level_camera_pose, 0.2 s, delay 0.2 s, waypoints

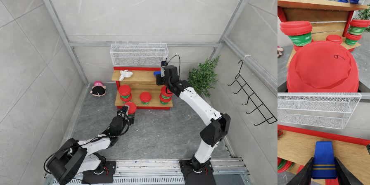R 150 554 614, -19 45 87, 98 -1 22, 49. L -62 721 435, 37 19 91, 93 1 -38, 76. Camera 879, 0 77 64, 100 0 0
R538639404481545587598499522049 L485680359537519591593501462076

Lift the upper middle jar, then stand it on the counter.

R539641404483544588598501519080 L484680360535518592593501464035
